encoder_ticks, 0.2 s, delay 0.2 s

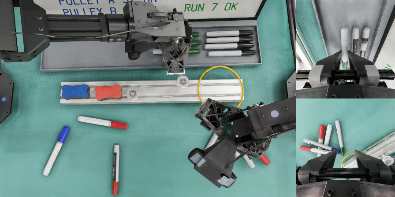R joints 17 0 33 0 55 -36, -90 -166 94, 0 4 -100, 59 80 3, 45. L joints 11 43 -23 10 62 -174, 138 -74 29, 18 -10 -98, 98 1 18, 13. Camera -130 1 681, 20 0 -98, 0 -100 -1
2242,2043,2425,2047,2676,1636,45,2167,2543,1787,2164,2754,73,13

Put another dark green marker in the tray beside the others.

2255,2076,2439,2054,2659,1614,46,2175,2560,1787,2164,2737,72,0
